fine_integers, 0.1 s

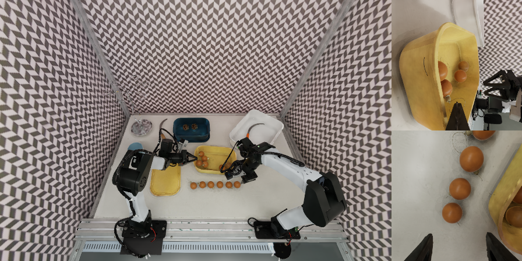R 218 -154 92, -7 21 -97, 93 37 1, 57. L 336 74 76, 16 -93 -31, -17 -34 92, 0. Camera -111 64 882, 63 1 -78, 1 -100 0
21804,-15351,9235,-16583,-24461,-1997,5738,33580,7386,7643,18996,-532,2738,0

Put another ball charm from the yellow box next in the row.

22939,-15268,13559,-20135,-23060,-1009,5786,33283,7652,6679,19304,-233,2480,0
